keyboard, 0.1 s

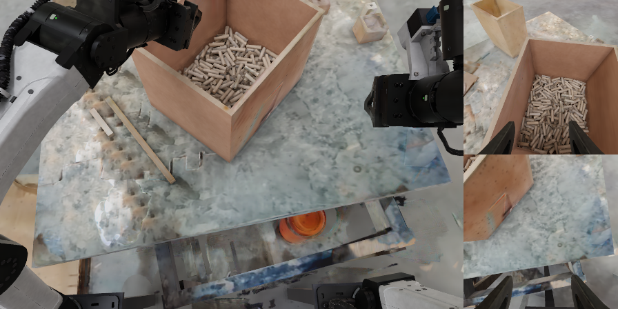R 251 427 257, -3 89 46, 100 2 3, 60. L -74 420 429, 37 55 75, 89 2 -46, 55. Camera 741, 2 93 37, 100 -2 0

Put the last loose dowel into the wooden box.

L> a25 r2 s7
